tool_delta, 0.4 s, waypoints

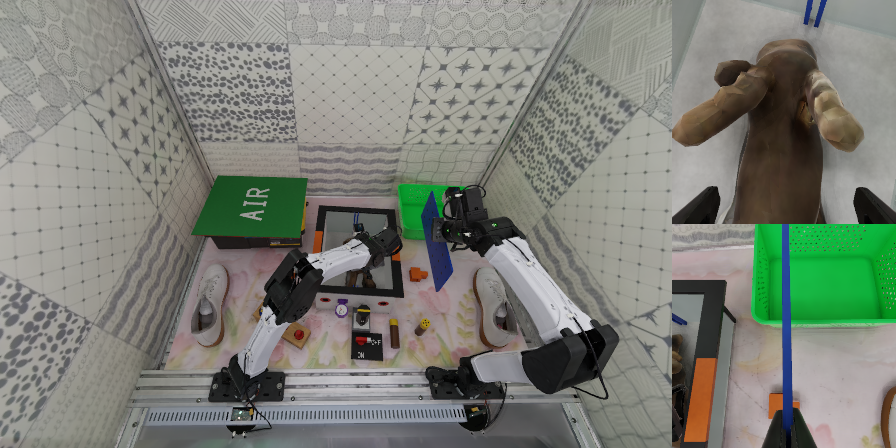R 322 626 496, 2 76 65, 100 1 -4, 5. L 99 815 508, -10 85 52, 98 -1 20, 85. Camera 886, 2 77 63, 100 -2 0

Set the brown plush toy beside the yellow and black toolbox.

R500500500501500500495 L493496512500496500501
